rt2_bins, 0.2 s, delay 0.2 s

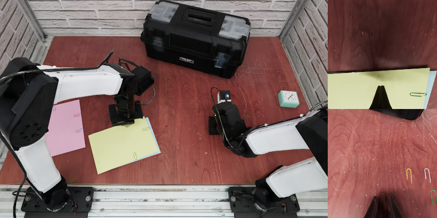R 283 -208 14, 75 0 -66, 2 -100 3, 18. L 246 121 32, 1 9 -100, 24 -97 -9, 0. Camera -118 -6 707, 53 0 -85, 0 -100 0

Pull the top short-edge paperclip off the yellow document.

0 120 146 128 129 126 134 209 128 128 128 128 128 128 255
